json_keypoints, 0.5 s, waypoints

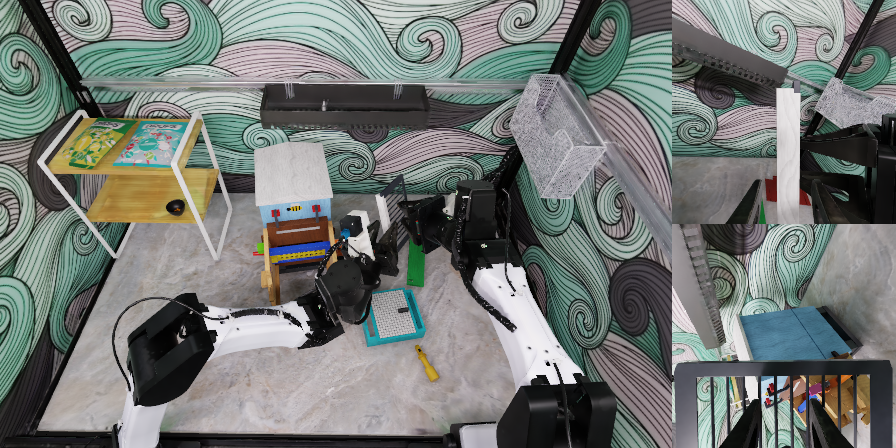R 406 -201 297, 75 51 -43, -35 -24 -90, 34. L 364 -158 301, 90 -41 14, -43 -82 38, 36. Camera -124 -68 885, 65 1 -76, 1 -100 0
{"right": {"points": [316.8, -262.4, 348.5, 416.0, -194.8, 321.8, 396.8, -207.7, 272.8]}, "left": {"points": [256.3, -108.7, 284.0, 352.3, -180.9, 311.4, 376.4, -135.4, 290.4]}}

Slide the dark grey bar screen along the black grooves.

{"right": {"points": [316.8, -262.3, 348.3, 410.1, -198.9, 306.2, 403.0, -203.7, 288.1]}, "left": {"points": [256.2, -109.7, 283.9, 360.0, -167.1, 304.6, 368.7, -150.7, 297.1]}}
